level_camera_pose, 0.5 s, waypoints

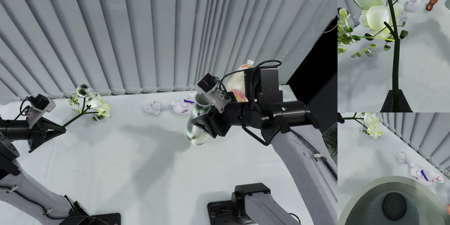R 93 481 333, -62 64 45, 58 -1 81, 66. L -345 579 336, 68 63 37, 60 -19 -78, 7. Camera 688, 0 82 57, 100 0 0
R523620333438564545558499581066 L414645334568563537560481422007

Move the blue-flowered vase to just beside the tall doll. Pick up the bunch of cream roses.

R559618345469569565589497545025 L437632337556556561541546421000
